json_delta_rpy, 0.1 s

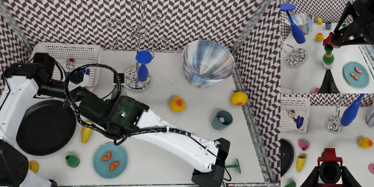R 278 41 259, 67 -4 -74, -1 -100 4, 45. L 311 145 256, 0 -90 -43, -100 0 0, 0. Camera -12 4 851, 49 -4 -87, -2 -100 3

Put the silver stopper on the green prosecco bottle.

{"right": {"position": {"x": 3.3, "y": -0.3, "z": -0.1}, "rotation": {"roll": -0.1, "pitch": 0.1, "yaw": -0.2}, "grip": 0.00}}
